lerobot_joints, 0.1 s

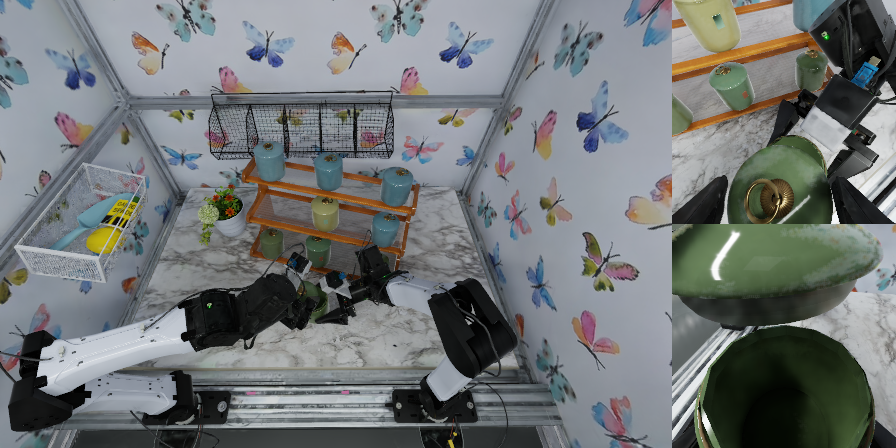R joints 28 93 43 -2 -70 -49, 207 -14 135, -25 94 -26, 97 25 -2, 75. L joints -68 70 63 -37 -25 -22, 195 15 235, 63 -45 -63, -58 -82 0, 73. Camera -122 -59 872, 63 -1 -78, -1 -100 0
{"right_j1.pos": 27.8, "right_j2.pos": 92.9, "right_j3.pos": 43.3, "right_j4.pos": -2.3, "right_j5.pos": -70.1, "right_j6.pos": -48.9, "right_grip.pos": 84, "left_j1.pos": -68.3, "left_j2.pos": 70.1, "left_j3.pos": 62.7, "left_j4.pos": -36.9, "left_j5.pos": -24.7, "left_j6.pos": -22.3, "left_grip.pos": 81}

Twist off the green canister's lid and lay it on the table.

{"right_j1.pos": 28.0, "right_j2.pos": 93.2, "right_j3.pos": 43.2, "right_j4.pos": -0.9, "right_j5.pos": -69.7, "right_j6.pos": -47.8, "right_grip.pos": 38, "left_j1.pos": -68.1, "left_j2.pos": 69.3, "left_j3.pos": 62.0, "left_j4.pos": -36.5, "left_j5.pos": -24.5, "left_j6.pos": -21.5, "left_grip.pos": 36}
